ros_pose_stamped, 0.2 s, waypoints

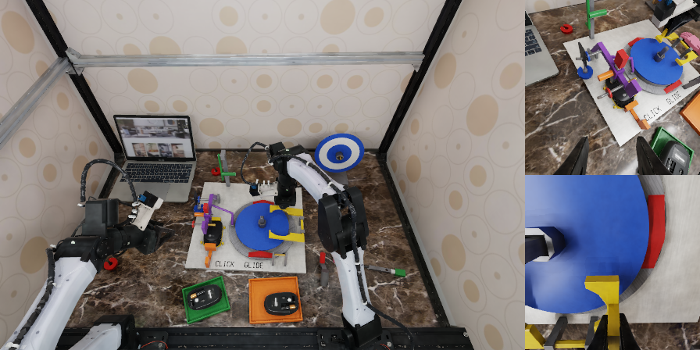R 407 -127 80, 2 3 -100, 100 -7 1, 10. L 257 221 179, 54 -51 -66, -56 -81 16, 47. Camera -135 -54 879, 65 0 -76, -1 -100 0
right_pose: {position: {x: 0.4066, y: -0.1272, z: 0.0801}, orientation: {x: -0.730, y: -0.683, z: -0.017, w: 0.006}}
right_gripper: {position: 0.0102}
left_pose: {position: {x: 0.2567, y: 0.2205, z: 0.1790}, orientation: {x: 0.880, y: -0.242, z: 0.362, w: 0.192}}
left_gripper: {position: 0.0468}

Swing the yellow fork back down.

right_pose: {position: {x: 0.4096, y: -0.1167, z: 0.0599}, orientation: {x: -0.729, y: -0.684, z: -0.016, w: 0.009}}
right_gripper: {position: 0.0417}
left_pose: {position: {x: 0.2603, y: 0.2155, z: 0.1734}, orientation: {x: 0.893, y: -0.068, z: 0.345, w: 0.280}}
left_gripper: {position: 0.0462}
